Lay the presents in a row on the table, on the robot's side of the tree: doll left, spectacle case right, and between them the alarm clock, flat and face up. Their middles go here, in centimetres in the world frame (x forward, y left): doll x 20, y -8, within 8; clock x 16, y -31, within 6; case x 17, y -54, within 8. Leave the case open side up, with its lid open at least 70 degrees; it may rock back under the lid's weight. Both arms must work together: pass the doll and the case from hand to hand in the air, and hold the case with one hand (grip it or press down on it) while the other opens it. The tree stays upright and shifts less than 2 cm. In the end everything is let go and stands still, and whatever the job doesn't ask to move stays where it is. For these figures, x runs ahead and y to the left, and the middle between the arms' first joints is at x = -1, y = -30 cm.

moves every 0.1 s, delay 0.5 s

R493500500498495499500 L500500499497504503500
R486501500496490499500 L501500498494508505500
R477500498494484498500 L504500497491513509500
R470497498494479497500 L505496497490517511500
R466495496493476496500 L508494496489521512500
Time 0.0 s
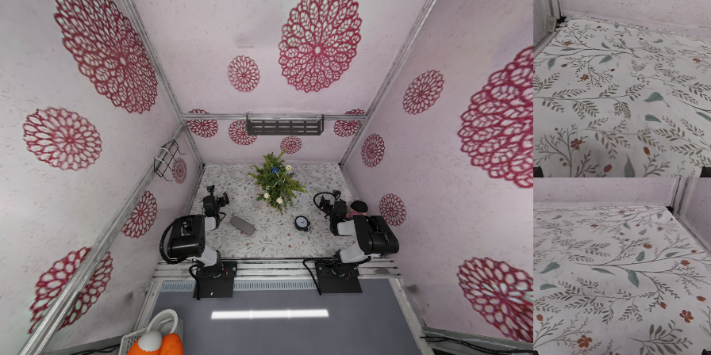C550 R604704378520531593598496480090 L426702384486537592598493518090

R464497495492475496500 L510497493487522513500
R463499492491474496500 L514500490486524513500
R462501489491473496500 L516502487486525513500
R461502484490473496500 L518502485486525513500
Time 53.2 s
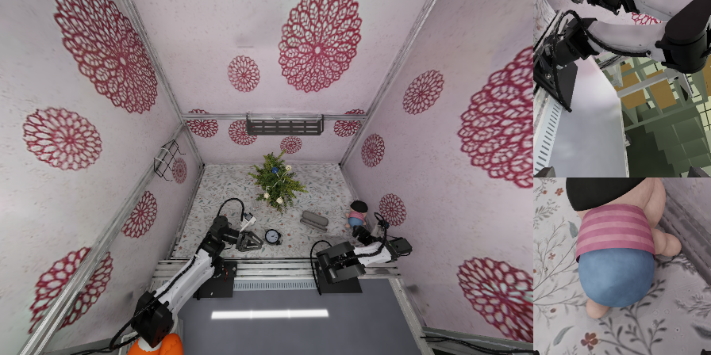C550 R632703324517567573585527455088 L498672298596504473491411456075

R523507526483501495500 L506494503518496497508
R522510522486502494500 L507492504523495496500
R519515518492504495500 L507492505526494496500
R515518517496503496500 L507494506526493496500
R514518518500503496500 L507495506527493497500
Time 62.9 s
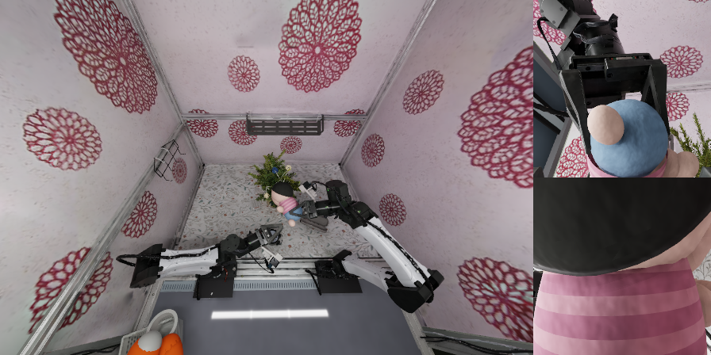C550 R529645322407536502534585541068 L519649310589475539512594532089

hold
hold
hold
hold
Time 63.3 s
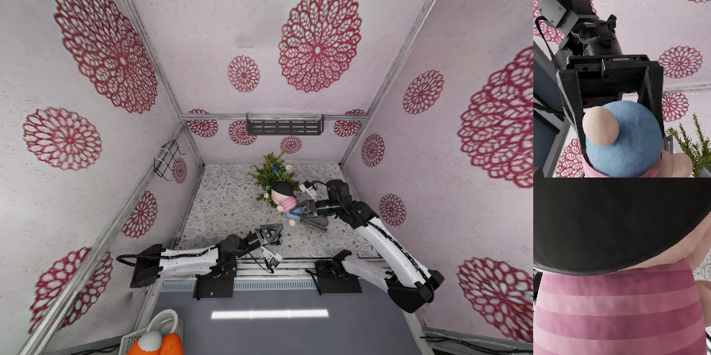C550 R529644323406535503533584543068 L519649310589475539512594532089

L500503507505501495500
L500505514510502489500
L501501519513503484500
L502490515515505481500
L503466504515507479500
L502450496513506478500
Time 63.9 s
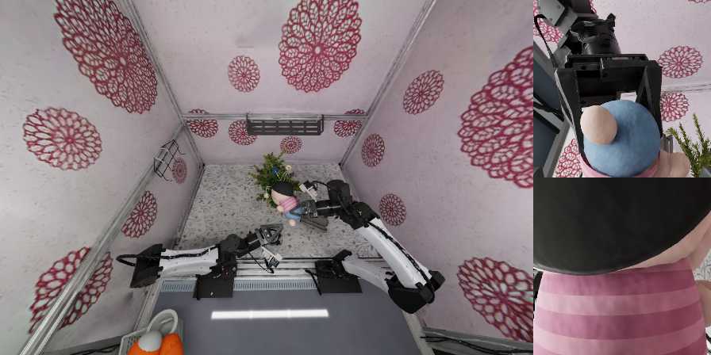C550 R529643322406535503533584543068 L518649310589474538513594532089

L504450494511505482500
L507460498508503487500
L508474500505502493500
L508483502503501496500
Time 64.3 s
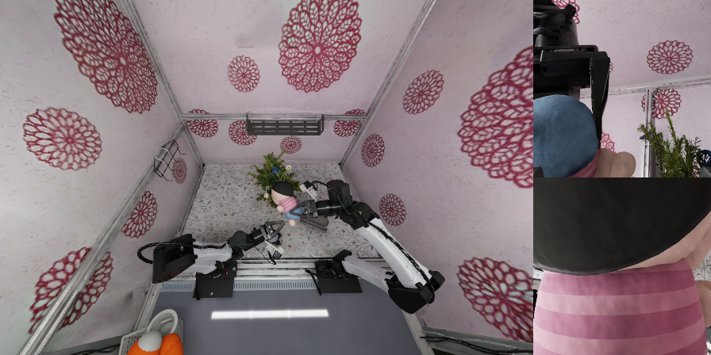C550 R529643322406535503533584543068 L523661320588471538514592537089

L508485502502501497500
L510488503
L510489504
L510491503
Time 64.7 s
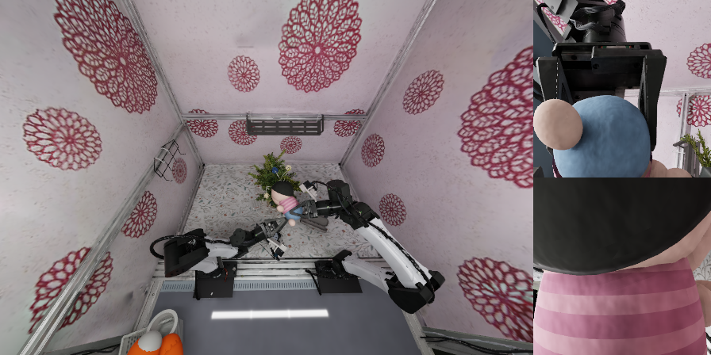C550 R529643322406535503533584543068 L525650319585457531528586542089

L507494502
L506495502
L505496501
L505496501
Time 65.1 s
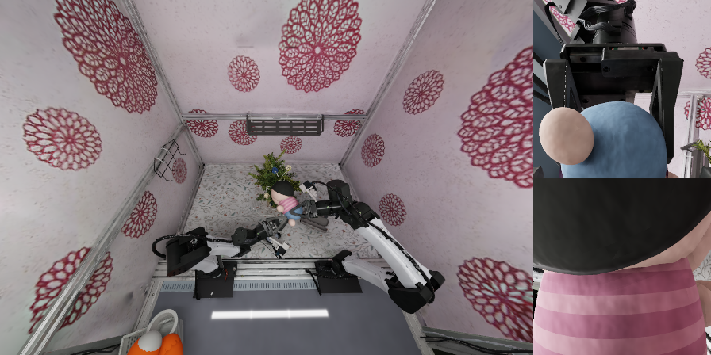C550 R529643322406535503533584543068 L526648319584455530530585543089

L504496501500500500492
L504496501500500500492
L504496501500500500484
L502498501500500500484
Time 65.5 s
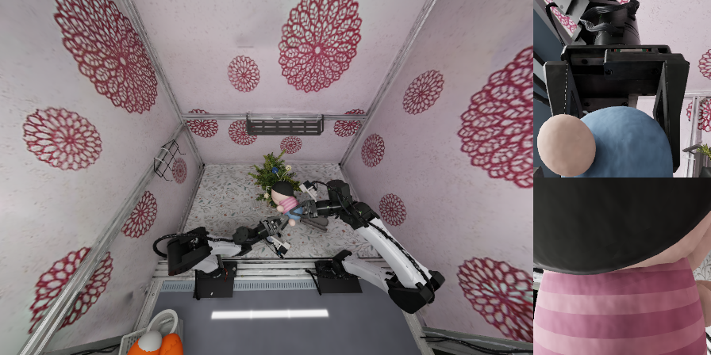C550 R529643322406535503533584543068 L527647319584455530530585544089

L501500501500500500484
L500501501500500500484
L500501500500500500484
L500501500500500500484
L500501499500500500484
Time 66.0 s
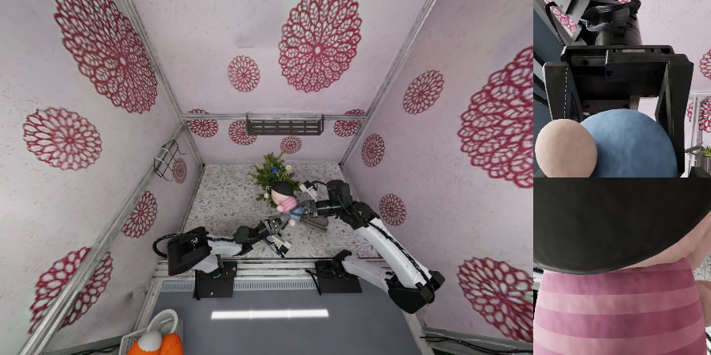C550 R529643322406535503533584543068 L528646320584454530531585544069

L500501500500500500492
L500501500500500500492
L500501500500500500492
hold
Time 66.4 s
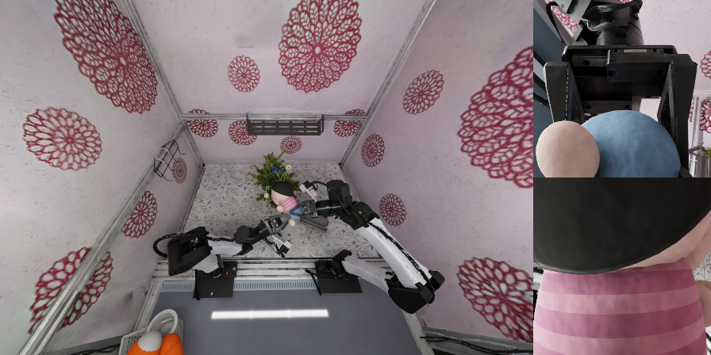C550 R529644322407535503533584543068 L528646320584454530531585544057

hold
hold
R500500500500499500521
R500500500500499500521
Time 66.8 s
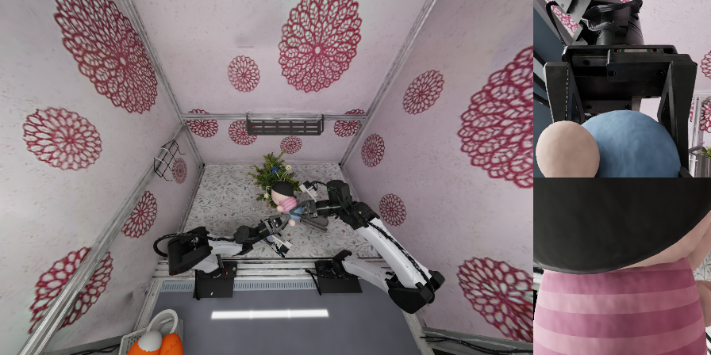C550 R529644322407535503533584543068 L528646320584454530531584544057

R500500500500499500515
L498498499
L498497499
L498497499
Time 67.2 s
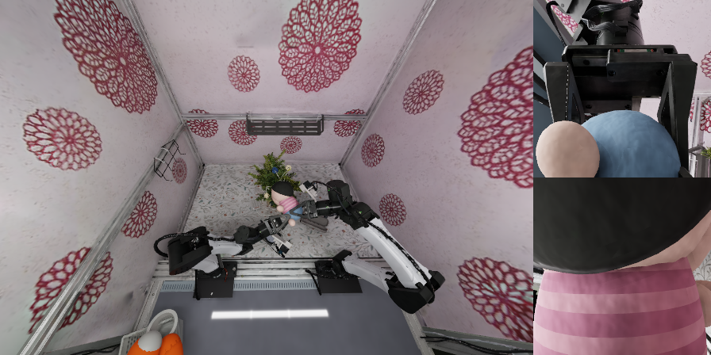C550 R529644322407535503533584543074 L528646320584454530531585544057

R514495500 L498497499
R528490499 L498497499
R533488498 L498498499
R535488492 L498498499
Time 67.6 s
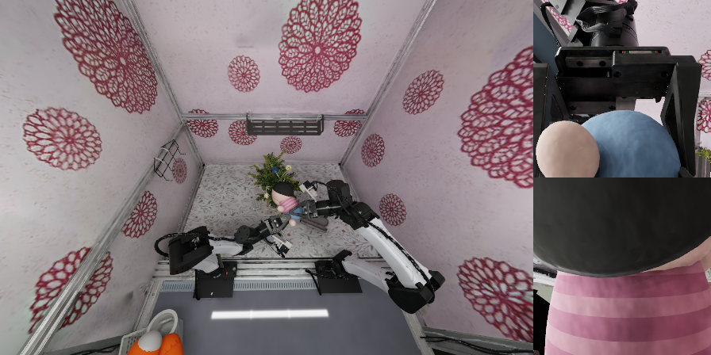C550 R529643322406535503533584543088 L529647320584455530530585543057

R537492487496496499500 L498498499
R534494486495496499500 L498498499
R521499483494495500500 L492484501501496498490
R507504479494494500500 L485470504501492496490
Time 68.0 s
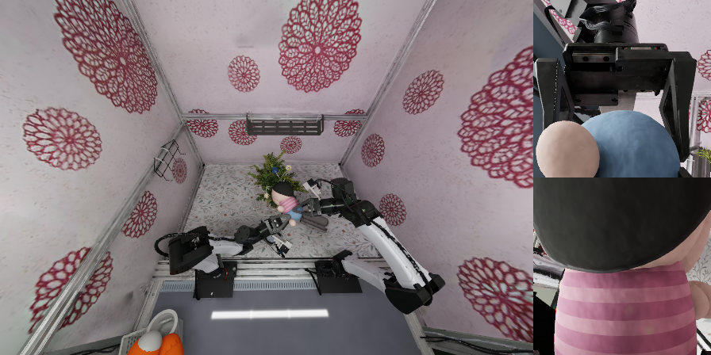C550 R535640325406534507533583545088 L529647320584455530530585543057

R500503479495495501500 L485471505501491496490
R500500486496497501500 L481471511499486500490
R500499489496498501500 L482476517496482505490
R500500491496499500500 L486481516496484506490
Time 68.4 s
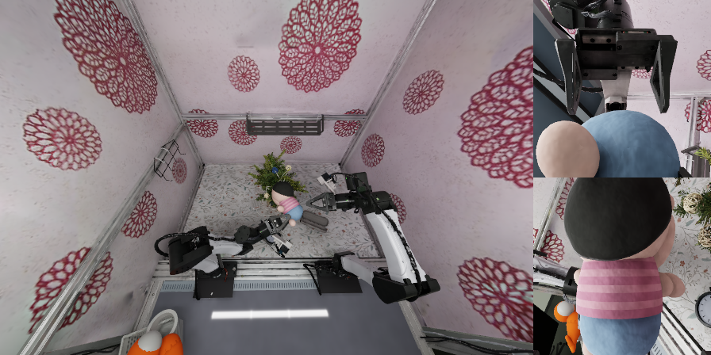C550 R546636327407535508535582545088 L528646320584455530530585543057

R500499494497499500500 L485488518495483509490
R500499496 L488503523492482515490
R500499498 L487514525489481521490
L483514525488480522490
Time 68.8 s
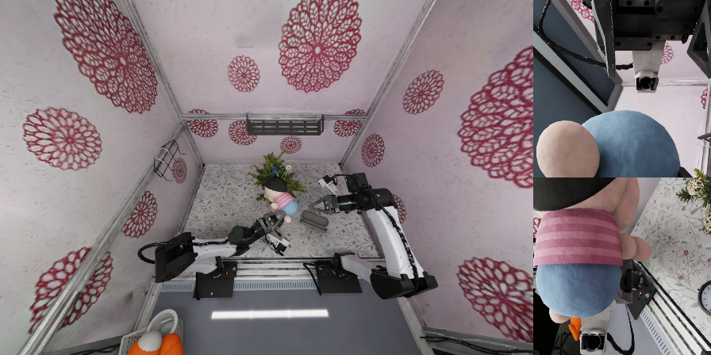C550 R546637324406535504533583545088 L521636321579451538530584546057

L480517524487481524490
L479522524487481525490
L475525523486482526490
L470525523485482526490
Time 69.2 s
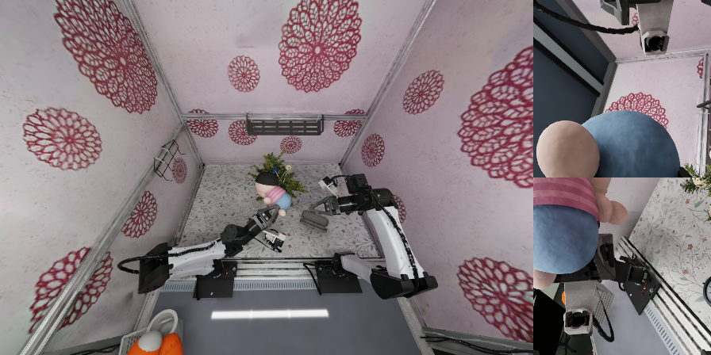C550 R547637322406535502532584543088 L514631324575458551518587545057

L466523520484483525490
L463522516483484524490
L465526512481486523490
L466530510480487523490
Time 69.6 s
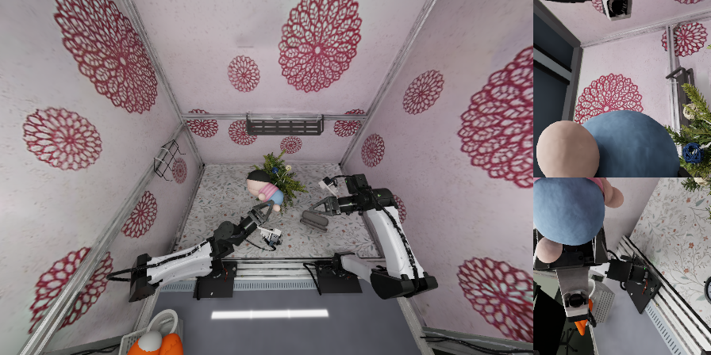C550 R547637322406535502532584543088 L507633328572478566496593536057

L469535508479489522490
L472540506478490522490
L477545504477492521490
L480546502477494520490
